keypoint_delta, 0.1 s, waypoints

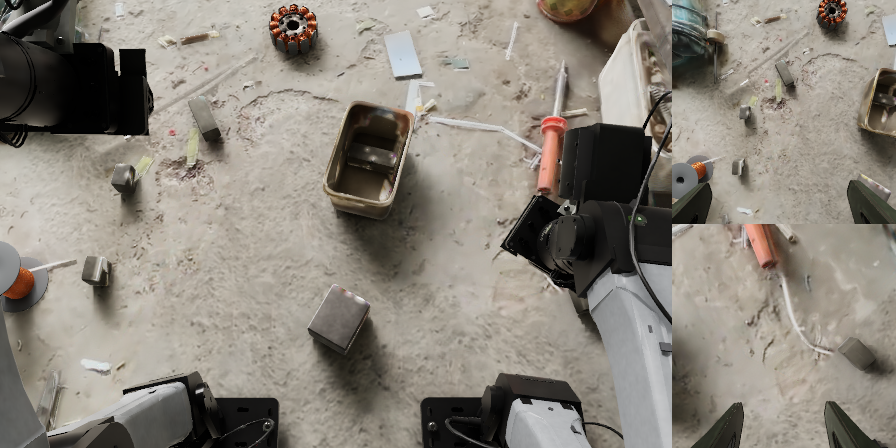R 246 597 202, 17 94 30, 82 3 -57, 57. L -225 403 279, 0 88 48, 100 0 -1, 92. Camera 724, -1 93 36, 100 1 0

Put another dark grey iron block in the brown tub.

R513507480540499506518494469 L500500500
